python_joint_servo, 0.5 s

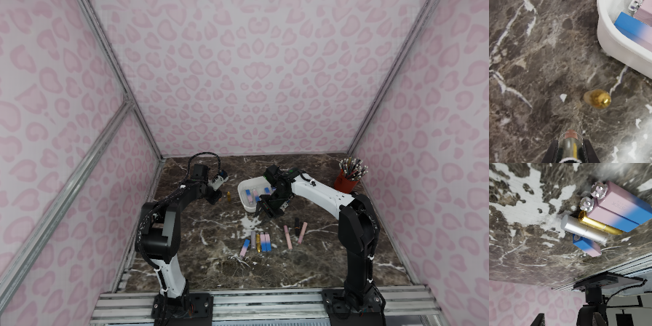R joints 35 114 95 -65 -39 97, 270 11 134, -31 55 -78, -87 -49 0, 39. L joints -8 106 71 -28 18 33, 426 195 75, 38 -37 -85, -71 -71 0, 20. Camera -90 77 893, 66 -1 -75, -2 -100 -1
right.servo_j([0.605, 1.998, 1.658, -1.137, -0.673, 1.689])
right.gripper.move(0.039)
left.servo_j([-0.139, 1.856, 1.238, -0.482, 0.318, 0.578])
left.gripper.move(0.020)

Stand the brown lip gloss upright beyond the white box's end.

right.servo_j([0.606, 1.998, 1.658, -1.137, -0.678, 1.689])
right.gripper.move(0.040)
left.servo_j([-0.132, 1.891, 1.245, -0.488, 0.312, 0.600])
left.gripper.move(0.014)
